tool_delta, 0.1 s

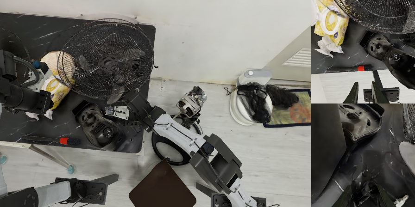R -150 794 201, -67 72 18, 9 -16 98, 37. L -349 579 180, 3 99 17, 98 0 -17, 22. Camera 820, 0 95 30, 100 0 0

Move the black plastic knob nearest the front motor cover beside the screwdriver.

R494499504500499501495 L500500500500500500501
